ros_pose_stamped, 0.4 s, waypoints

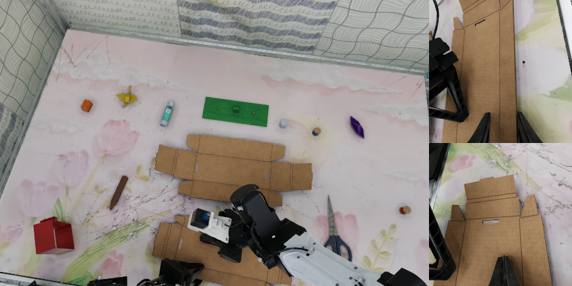R 188 32 16, -16 72 -67, 96 -3 -26, 0. L 109 39 21, 37 -61 -70, -87 4 -49, 30. Camera 150 12 767, 35 4 -94, 15 -99 1
right_pose: {position: {x: 0.1882, y: 0.0323, z: 0.0165}, orientation: {x: -0.690, y: -0.599, z: -0.193, w: 0.357}}
right_gripper: {position: 0.0000}
left_pose: {position: {x: 0.1088, y: 0.0386, z: 0.0212}, orientation: {x: 0.578, y: -0.719, z: 0.382, w: 0.050}}
left_gripper: {position: 0.0304}

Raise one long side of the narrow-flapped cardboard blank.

right_pose: {position: {x: 0.1867, y: 0.0256, z: 0.0059}, orientation: {x: -0.702, y: -0.600, z: -0.177, w: 0.340}}
left_pose: {position: {x: 0.1218, y: 0.0343, z: 0.0337}, orientation: {x: 0.589, y: -0.722, z: 0.355, w: 0.080}}
left_gripper: {position: 0.0295}
